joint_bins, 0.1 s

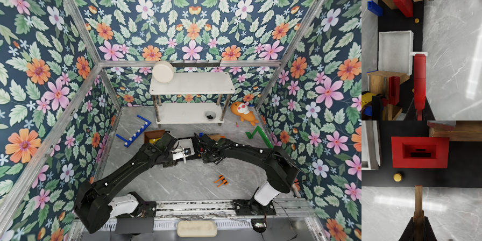R joints 45 96 61 -43 8 36, 255 -90 65, 24 4 -97, 14 -99 0, 11. L joints -39 69 54 -47 5 43, 220 108 161, 31 -35 -88, -95 -16 -27, 8. Camera -125 84 908, 63 -1 -78, -2 -100 0

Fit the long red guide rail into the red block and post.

128 128 128 128 128 128 0 128 128 128 128 128 128 0
